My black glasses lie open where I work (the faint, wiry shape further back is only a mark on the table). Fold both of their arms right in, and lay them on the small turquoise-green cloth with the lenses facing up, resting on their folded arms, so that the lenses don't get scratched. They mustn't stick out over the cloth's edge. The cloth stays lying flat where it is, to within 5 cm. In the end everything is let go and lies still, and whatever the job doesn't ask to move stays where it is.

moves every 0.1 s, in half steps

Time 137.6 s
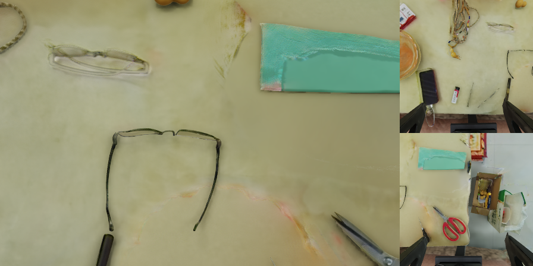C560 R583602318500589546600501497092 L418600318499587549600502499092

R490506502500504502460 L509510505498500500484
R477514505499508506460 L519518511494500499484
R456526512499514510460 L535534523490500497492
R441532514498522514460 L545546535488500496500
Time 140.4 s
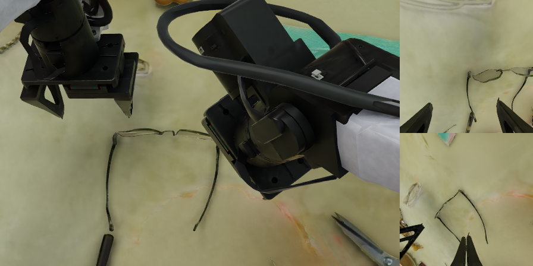C560 R511649332483592536558539428000 L468659351511599495599489493076

R458514522502522510500 L543524521493498491500
R464506523503518508500 L538518518493498491500
R468502524505514509500 L534516515495498491500
R472496522505512507500 L532512515497498492500
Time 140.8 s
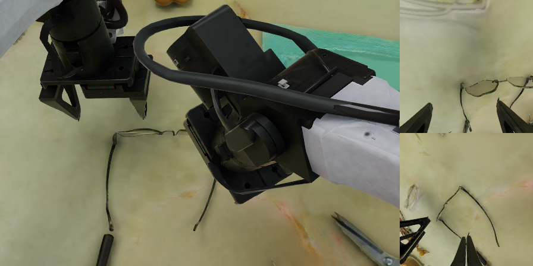C560 R506653332482592536550540423000 L472664354513599491599487493076

R475494521505510505500 L529508512497498493500
R477494519505508505500 L529506510497498493500
R477496521505506505500 L527508510497498493500
R477496521505506505500 L527510510497498493500
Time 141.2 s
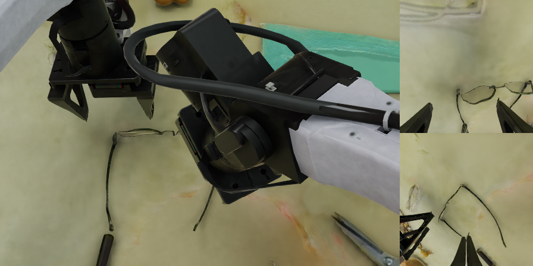C560 R504654333482591536546540421000 L473666355513599489599486493076

R477496519506506503500 L525508510497498493500
R481492517506504503500 L523504507499498494500
R485488518506502503500 L521500505499498494500
R487486518508502501500 L519496505
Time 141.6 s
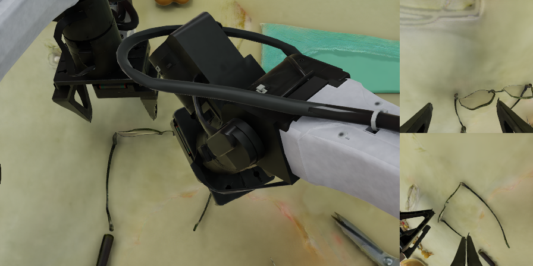C560 R503655333482592536545540420000 L474667355514598488599485493076

R487486518508502501500 L518496505
R489486519506502501500 L518498503
R489488519506500501500 L516498502
R492490513 L514498502
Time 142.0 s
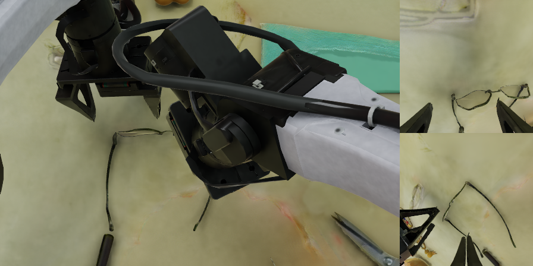C560 R502654335481591538544542420000 L476667355515598488598484493076

R497496506 L510500501
R499498504 L504500503
hold
hold
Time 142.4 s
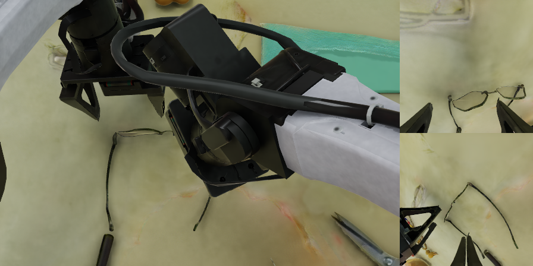C560 R501654335482590538544543421000 L476667356516598488598483494076

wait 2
L501502492498500502500
L504506486496502501500
L505514481494502501500
L505518479492502501500
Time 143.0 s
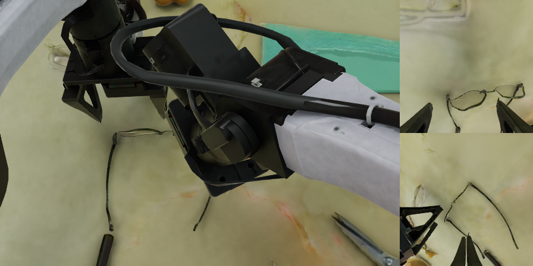C560 R501654335482590538544543421000 L477667355516598487598483494076

L504522474490500502500
L501518480490500501500
L501524482492500501500
L498528484492500501500
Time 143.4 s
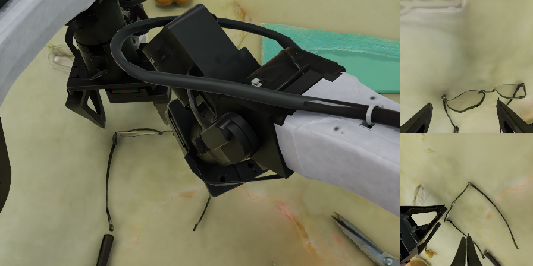C560 R501654335482590538544543421000 L478668353516597485598482494076

L499528482492500503500
L500526486493502503500
L500526488
L499522490
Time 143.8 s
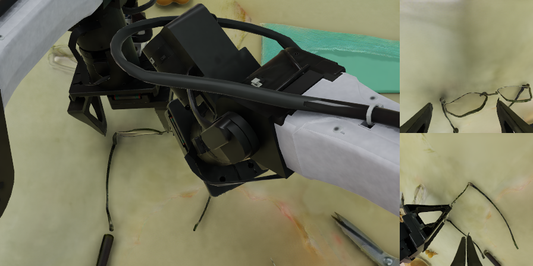C560 R501654335482590538544543421000 L479670352516597483598483494076

L497518492
L497516492
L497516492
L497514492
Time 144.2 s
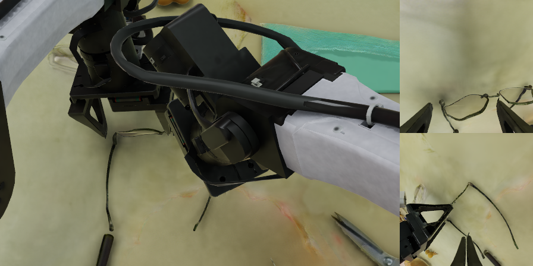C560 R501654335482590538544543421000 L478671352516597482598483494076

L497512493
L498506498
L498504500
hold
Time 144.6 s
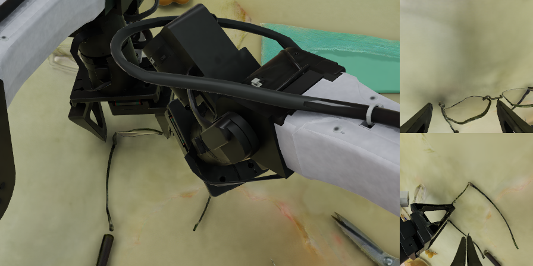C560 R501654335482590538544543421000 L478672351515597481598483494076

hold
hold
hold
L498502502500500500495
L498504502500500500495
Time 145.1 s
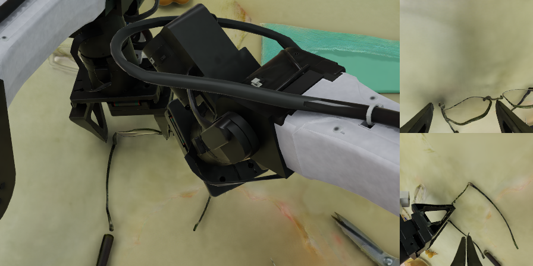C560 R501654335482590538544543421000 L478673351515597481598483494073

L498502502500500500494
L498502502500500500494
L498502502500500500494
L498502502500500500494
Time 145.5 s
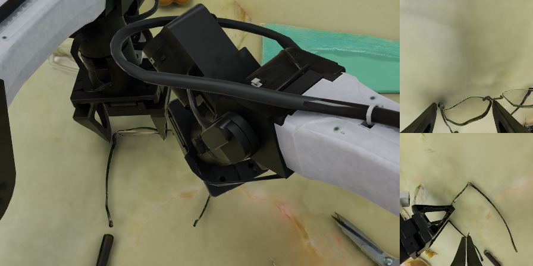C560 R501654335482590538544543421000 L478673351515597481598483494065

L498502502500500500494
L498502502500500500494
L498502502500500500495
L498502502500500500495
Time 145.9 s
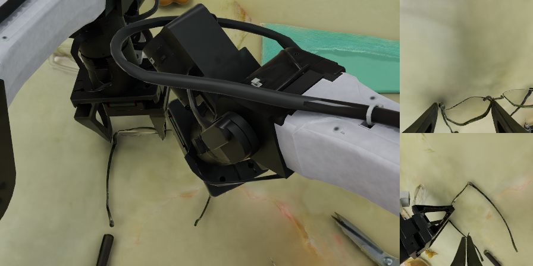C560 R501654335482590538544543421000 L478673351515597481598483494063

L500492500500496500507
L500484500500490500500
L502476500500478500500
L506470501500466500500
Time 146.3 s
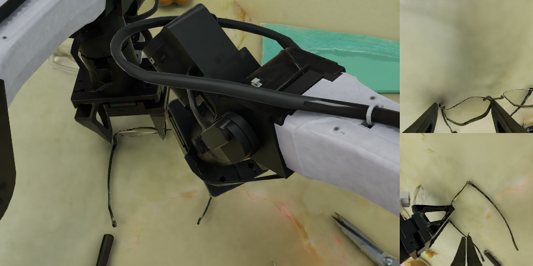C560 R501654335482590538544543421000 L479673351516597481599484498063

L508464501500456500500
L510460501502448498500
L509454505504444499500
L509450505504442501500
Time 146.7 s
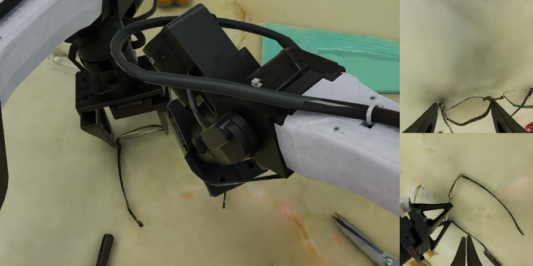C560 R501654335482590538544543421000 L479673350519597483597485520063

L510446503504448501500
L510446503506454499500
L508446503508468499500
L508448503508480499500
